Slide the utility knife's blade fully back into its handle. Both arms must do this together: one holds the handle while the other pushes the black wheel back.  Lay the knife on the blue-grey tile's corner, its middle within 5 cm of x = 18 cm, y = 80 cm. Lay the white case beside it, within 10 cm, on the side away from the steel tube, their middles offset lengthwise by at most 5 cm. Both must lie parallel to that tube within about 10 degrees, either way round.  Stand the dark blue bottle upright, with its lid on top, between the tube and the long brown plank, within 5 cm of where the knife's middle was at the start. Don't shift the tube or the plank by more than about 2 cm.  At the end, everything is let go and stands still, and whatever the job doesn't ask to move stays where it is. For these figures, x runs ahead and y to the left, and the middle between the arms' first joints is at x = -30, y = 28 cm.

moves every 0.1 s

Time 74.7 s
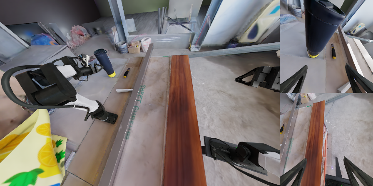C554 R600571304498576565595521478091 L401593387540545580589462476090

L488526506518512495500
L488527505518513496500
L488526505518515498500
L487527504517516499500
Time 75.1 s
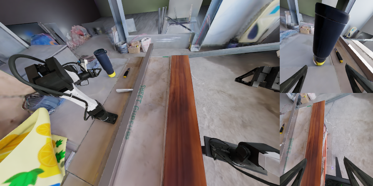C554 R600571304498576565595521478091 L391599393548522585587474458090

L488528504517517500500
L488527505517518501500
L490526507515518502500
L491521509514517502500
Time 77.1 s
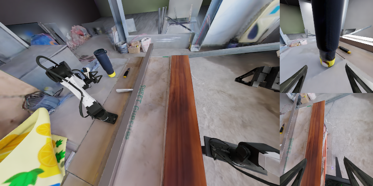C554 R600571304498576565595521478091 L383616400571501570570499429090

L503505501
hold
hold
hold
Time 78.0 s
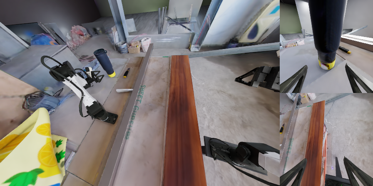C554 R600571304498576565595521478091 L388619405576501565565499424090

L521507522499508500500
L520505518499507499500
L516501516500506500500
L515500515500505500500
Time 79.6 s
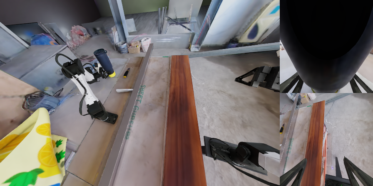C554 R600571304498576565595521478091 L402621417586501551551495414090

L499498502
L499498502
L499498502
L499498501
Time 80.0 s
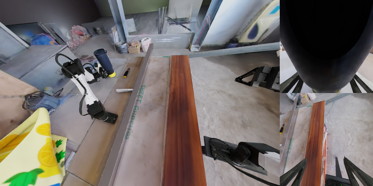C554 R600571304498576565595521478091 L402621417586501551551497414090

hold
hold
L499498501
L499498501
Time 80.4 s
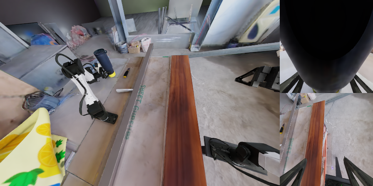C554 R600571304498576565595521478091 L402621417586501551551497414090

L499498501
hold
L500498500
L500498500
L500498500
L500498500
L500498500
L500498500
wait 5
L500498500501500500469
L500498500501500500469
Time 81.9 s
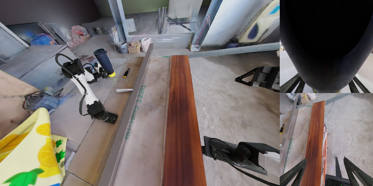C554 R600571304498576565595521478091 L402621418585501552552498415082

L500499500500500500478
L501500498499502499478
L501500497499502499478
L501495497
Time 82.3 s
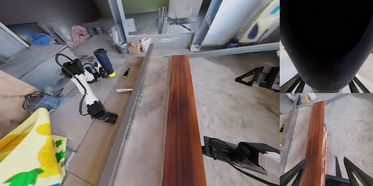C554 R600571304498576565595521478091 L402621418585502553553497415082

L501490498
L502467497
L503445497
L516433491504505501490
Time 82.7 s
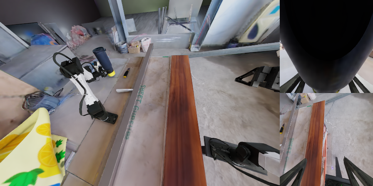C554 R600571304498576565595521478091 L402618418585502553553491415082

L530429486506507503490
L541450479505509503490
L544472475503510502490
L540486475505509503490
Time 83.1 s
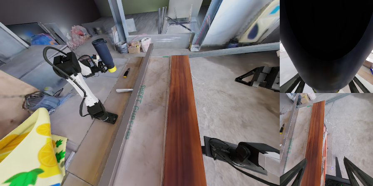C554 R600571304498576565595521478091 L414602412589502546546490411082

L537490474506508503490
L536487473508508504490
L536484471509509504490
L535484470509509504490
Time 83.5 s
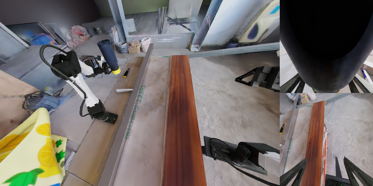C554 R600571304498576565595521478091 L427602404592504539539488409082

L534485469510509504490
L534486468511510503490
L533487466511510503490
L533488465509511502490
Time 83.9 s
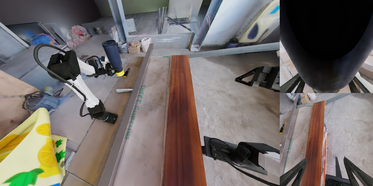C554 R600571304498576565595521478091 L438601394595506531532490406082

L532488464509511501490
L532487464510512501490
L532487462509513500490
L531487463509513499490
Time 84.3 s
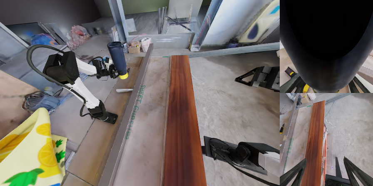C554 R600571304498576565595521478091 L447600385597509523524490403082

L530486462510513498490
L529487460507514498490
L529487459505514497490
L528487460507515497490
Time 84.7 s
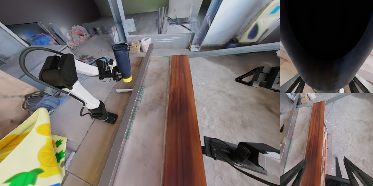C554 R600571304498576565595521478091 L459599373599511510511492401082

L527486459507515496490
L526487459506515496490
L525487457506516496490
L524488456504517496490
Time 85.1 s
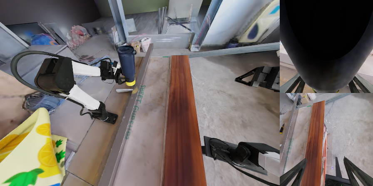C554 R600571304498576565595521478091 L468599360599513496497492400082

L523488457505517495490
L523486459508517494490
L522485457506518493490
L521487455502518494490
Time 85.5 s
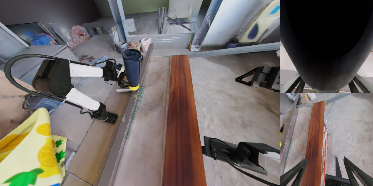C554 R600571304498576565595521478091 L476598348597516480480495402082

L520489455502519494490
L520488455501519494490
L515488465502516492490
L514487466501516492490
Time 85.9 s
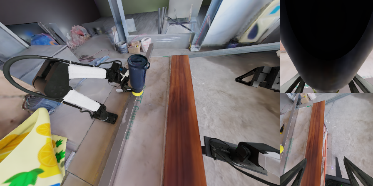C554 R600571304498576565595521478091 L483599336592518464464495407082

L515487463500518492490
L519488458499521493490
L521487460500521492490
L523487464500521491490
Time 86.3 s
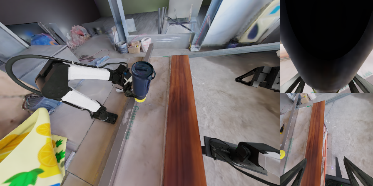C554 R600571304498576565595521478091 L488599323584519448448495415082

L523488464498521492490
L523489463497521492490
L521489463497520493490
L514488476496514493490
